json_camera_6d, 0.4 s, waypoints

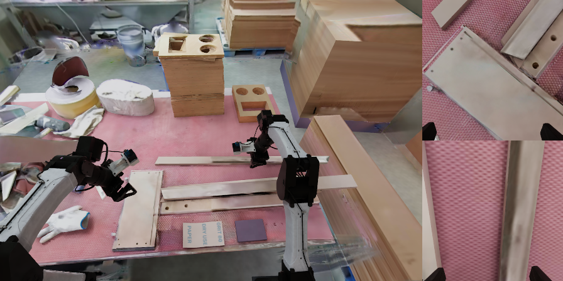R 173 81 962, -27 59 76, -8 -80 59, 73. L -298 150 772, 35 34 87, 67 57 -48, 95. Camera 858, 3 -65 -76
{"right": {"position": [0.173, 0.081, 0.962], "rotation": [-0.959, -0.102, -0.264, -0.078, -0.801, 0.593], "gripper": 0.073}, "left": {"position": [-0.298, 0.150, 0.772], "rotation": [0.662, -0.749, 0.030, 0.665, 0.568, -0.484], "gripper": 0.095}}

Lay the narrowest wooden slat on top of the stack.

{"right": {"position": [0.156, 0.059, 1.004], "rotation": [-0.986, -0.075, -0.149, -0.026, -0.811, 0.585], "gripper": 0.072}, "left": {"position": [-0.298, 0.150, 0.772], "rotation": [0.661, -0.750, 0.031, 0.667, 0.568, -0.483], "gripper": 0.094}}
